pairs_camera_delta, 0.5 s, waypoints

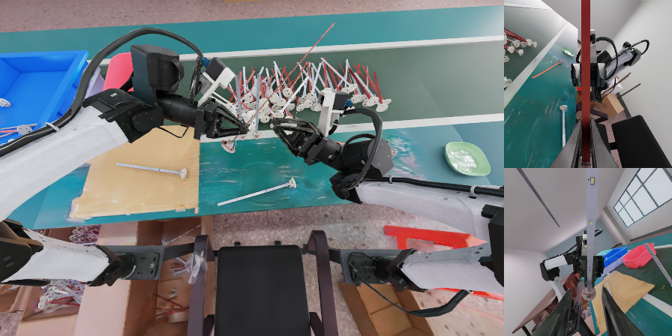R 57 -91 356, -89 -40 -22, 4 -55 83, 38. L -23 -88 368, 96 26 13, -4 56 -83, 10. Camera 610, -1 -37 -93

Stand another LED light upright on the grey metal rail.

R: position x=-26 y=-13 z=-2 rotation rx=-0.2 ry=+0.4 rz=-0.6 grip=+1 | L: position x=+0 y=+0 z=+0 rotation rx=-0.1 ry=-0.2 rz=+0.0 grip=-10
